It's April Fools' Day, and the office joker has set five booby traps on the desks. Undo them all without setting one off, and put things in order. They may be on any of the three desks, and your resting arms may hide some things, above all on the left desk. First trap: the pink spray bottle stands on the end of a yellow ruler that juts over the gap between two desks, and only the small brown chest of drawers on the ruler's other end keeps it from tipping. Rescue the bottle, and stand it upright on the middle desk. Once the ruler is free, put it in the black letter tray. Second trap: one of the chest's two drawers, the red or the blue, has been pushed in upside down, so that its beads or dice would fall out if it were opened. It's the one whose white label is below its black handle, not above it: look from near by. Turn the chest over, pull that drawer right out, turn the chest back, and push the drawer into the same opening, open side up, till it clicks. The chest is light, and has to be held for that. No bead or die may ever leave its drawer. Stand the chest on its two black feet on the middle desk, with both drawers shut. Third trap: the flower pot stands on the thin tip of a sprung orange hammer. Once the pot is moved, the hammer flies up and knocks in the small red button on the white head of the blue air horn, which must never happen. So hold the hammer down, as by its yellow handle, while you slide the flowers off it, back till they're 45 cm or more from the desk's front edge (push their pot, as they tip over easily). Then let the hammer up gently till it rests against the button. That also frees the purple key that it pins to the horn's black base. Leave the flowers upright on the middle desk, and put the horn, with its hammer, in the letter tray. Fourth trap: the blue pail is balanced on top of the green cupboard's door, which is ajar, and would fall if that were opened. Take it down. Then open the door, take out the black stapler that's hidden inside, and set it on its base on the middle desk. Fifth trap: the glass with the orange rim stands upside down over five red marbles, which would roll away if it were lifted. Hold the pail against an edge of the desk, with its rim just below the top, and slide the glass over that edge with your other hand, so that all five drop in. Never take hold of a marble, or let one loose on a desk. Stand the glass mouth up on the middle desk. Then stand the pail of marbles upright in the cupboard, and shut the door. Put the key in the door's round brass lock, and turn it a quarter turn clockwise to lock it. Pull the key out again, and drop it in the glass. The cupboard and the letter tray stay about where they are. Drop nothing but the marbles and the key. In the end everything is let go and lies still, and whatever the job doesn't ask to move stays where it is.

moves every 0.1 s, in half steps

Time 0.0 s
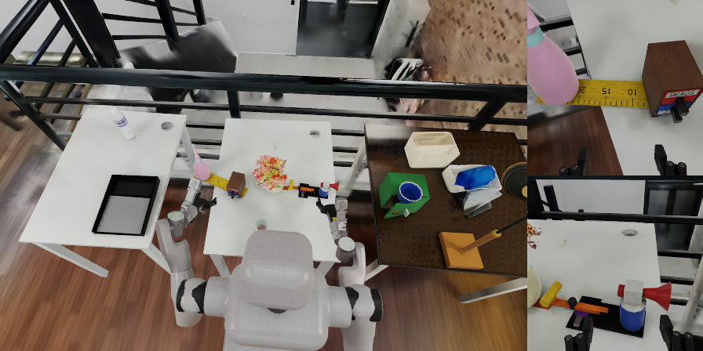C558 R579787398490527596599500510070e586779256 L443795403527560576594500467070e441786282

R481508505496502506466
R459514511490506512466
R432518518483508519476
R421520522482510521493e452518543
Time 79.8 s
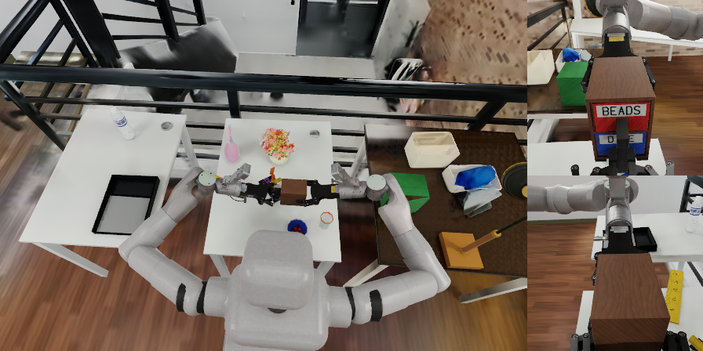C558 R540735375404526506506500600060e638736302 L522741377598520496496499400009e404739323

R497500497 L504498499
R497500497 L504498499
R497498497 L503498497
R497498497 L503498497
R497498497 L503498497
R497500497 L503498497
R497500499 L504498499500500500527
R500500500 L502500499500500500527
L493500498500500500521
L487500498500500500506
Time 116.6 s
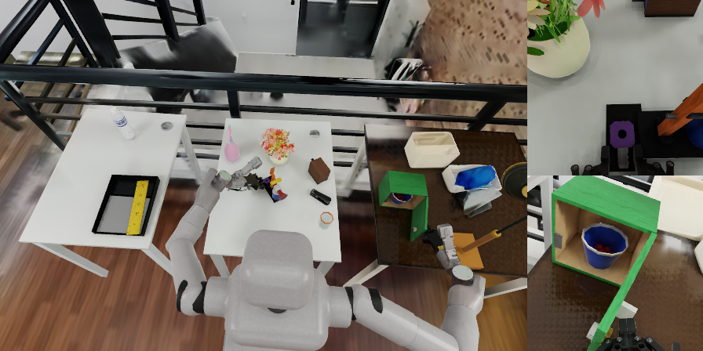C558 R680794368499542591596474513000e638731252 L505815435566564539551500414025e434759336

R440504511498512513500 L510516503
R435500526499512520500 L507512502
R432498535500512523500 L506508500
R435498549502514523500e492526503 L504504499
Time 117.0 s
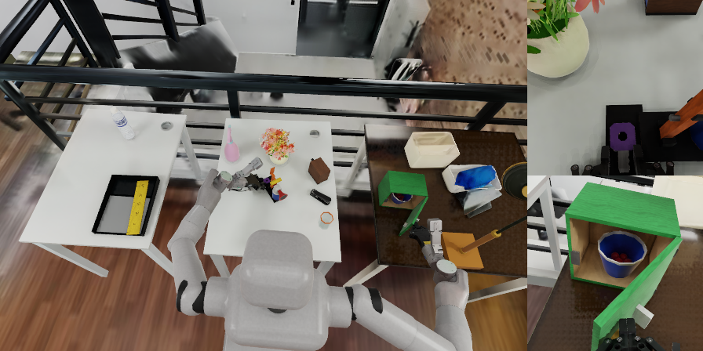C558 R669795373503543590599487503000e637732249 L505817435566564539551500414025e435760336

R436498557502514523500e496530512 L504504499
R442492568504510518500 L504504499501500502476
R450490573503506514500 L501504497501500502476
R463490575503504508500 L503502497500500500486
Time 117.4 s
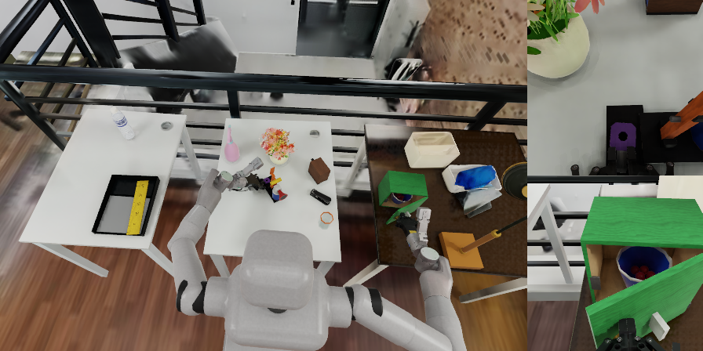C558 R659796385505543590600499495000e637737255 L506817435566564540551501414011e435760336

R473488573503504503500 L503504497500500500490
R485488563 L501504497500500500490
R491488557 L501502497498500501490
R499490545
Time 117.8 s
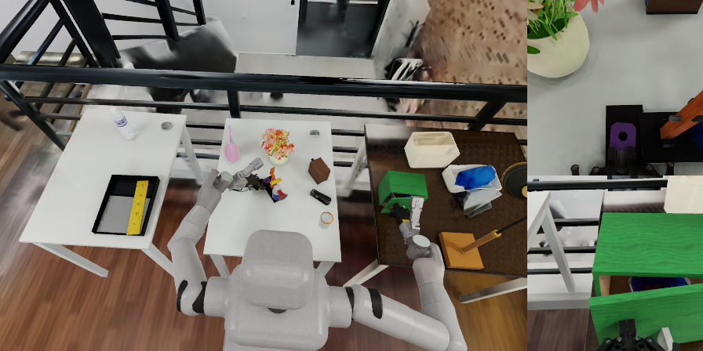C558 R655796396505543590600500494000e639740263 L506817435566564540552500414011e435760336

R501490538502502499500
R503492526 L503502497
R501494519 L503502497
R501496508 L502502499
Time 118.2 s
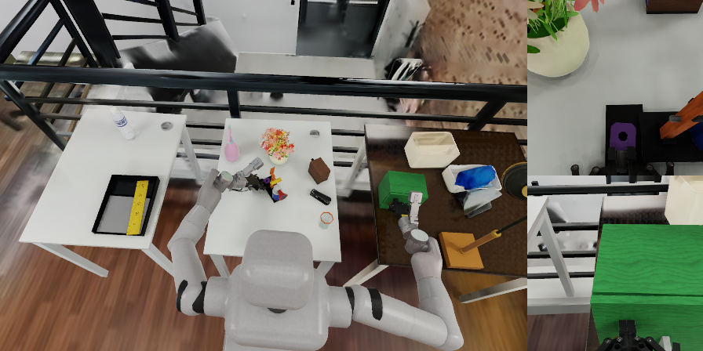C558 R655795401506542590600500493000e639741267 L506817435565564540552500414011e435760336

R501498504
hold
L501502497
L501502497
L502502499
hold
hold
L501502497
L501502497
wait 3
R498500490 L500496500
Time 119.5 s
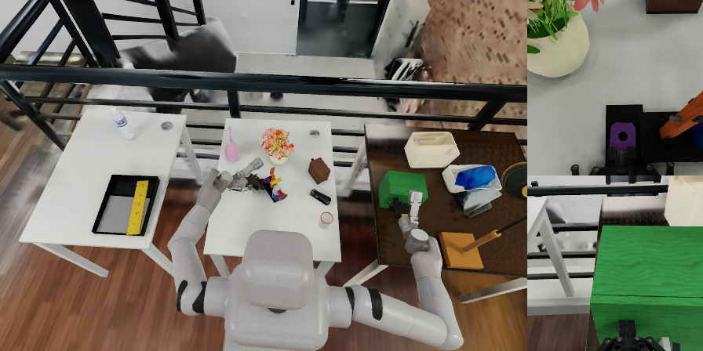C558 R656795401506542590600500493000e639741267 L506817435565565539551500414011e435760336

R497500480 L500488500
R497500474 L496478499
R497502474 L491468499
R497502474 L489462498
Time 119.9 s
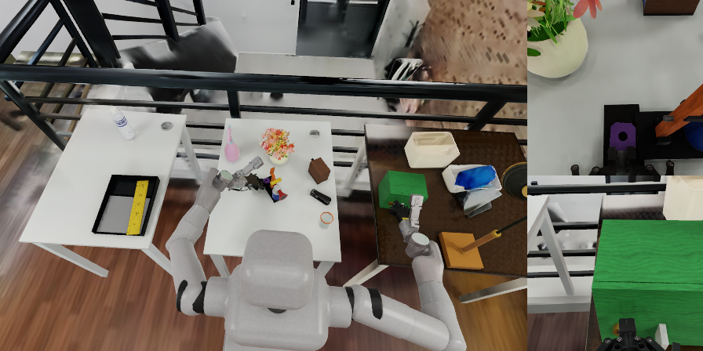C558 R655794397507542590600500493000e639740263 L505814434565565539551500414011e433759336

R494502472 L489460498
R496502482 L489464498
R497504491 L489470498
L492480501
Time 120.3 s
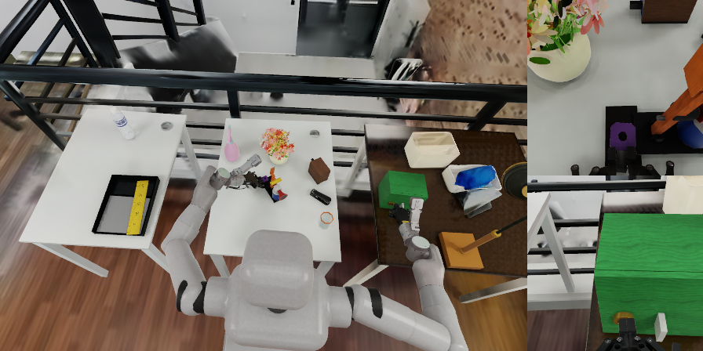C558 R655795394506543590600500493000e639739261 L503808433565565539551500414011e430758335

L494490502
L499494503
L499494503
L499494503
L499494503
L499494503
hold
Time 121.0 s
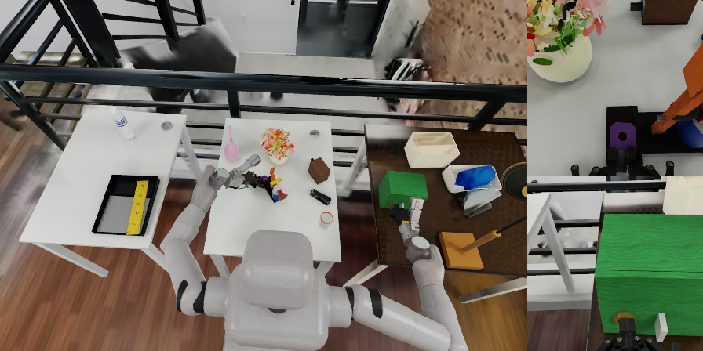C558 R655795394506542590600500493000e639739260 L503807433565565539551500414011e429758335

hold
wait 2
R474496499502488499540 L486490479501506497490
R448492498503474501540 L472482457501514496490
R417492494505460502539 L453476434500520494490
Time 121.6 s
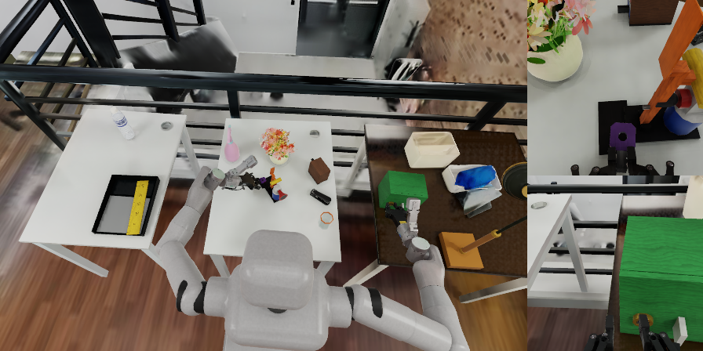C558 R647793394494540591600501506033e639737260 L500804427570563534545499411011e424757332

R402488493507452502520 L445468420501524491490
R392488490504448501507 L459462417501526491490
R388484490504446501500 L479460418502526493490
R386472490508446504500e506502528 L524454425502526493490
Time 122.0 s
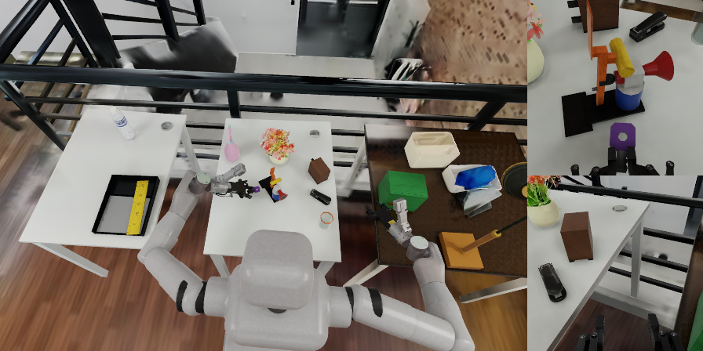C558 R623790391459536584590503543046e641735263 L494796411579558521528497404011e414754325

R388466492510446503500e503510531 L553452434502524493490
R391456493510448505500 L583448440502524493490
R392450490508450505500 L595448446501524496490
R394444490507452502500 L608444446500526494490
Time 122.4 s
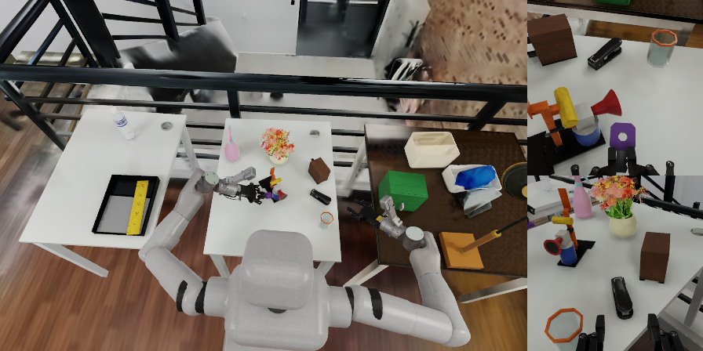C558 R600783387430530565569503573046e641737270 L510786399584554508512496401011e415753326

R393444488506454500500 L610442445502526493490
R392440484505458496500 L609444448502524493490
R393440481502460495500 L609446450501524491490
R396442478502460493500 L608452457502524489490
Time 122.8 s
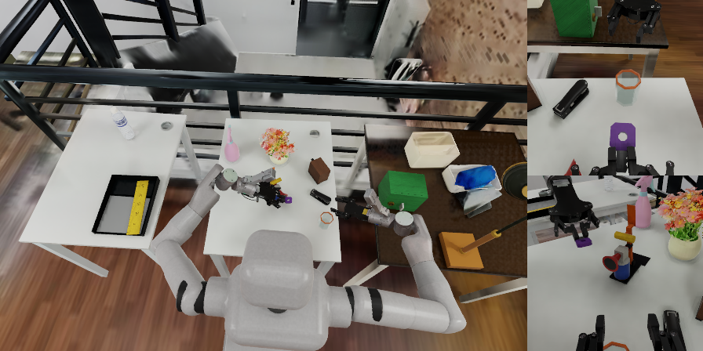C558 R579773382414531541544502590046e641738277 L531775389587550494495497400011e424754334

R403442480502464493500 L608456463502522487490
R420448484502470495500 L591468475500518489490
R434458488502476495500 L574474482500516489490
R464476496501488497500 L540488492500508494490
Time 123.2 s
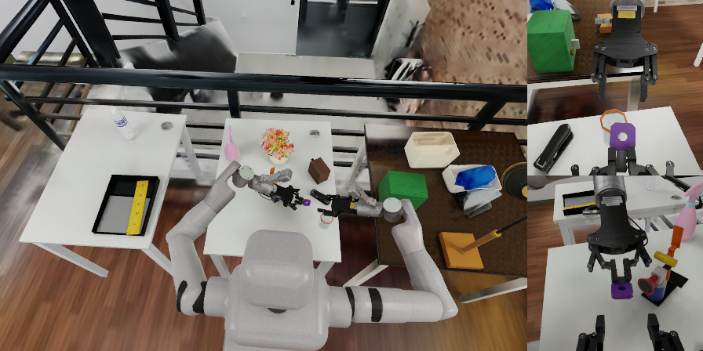C558 R564765379409534525526501596046e640741285 L547768384589543484483498401011e434755339

R487488500 L516498496
hold
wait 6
R498502501
R496504501
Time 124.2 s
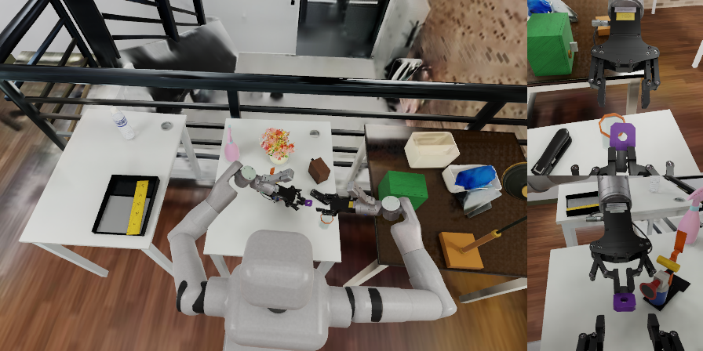C558 R563764379409535524525500597046e640741286 L548769384589542483482498402011e435755340

R494504502
R487506505
R481508505e500500506
R470510506e497504510
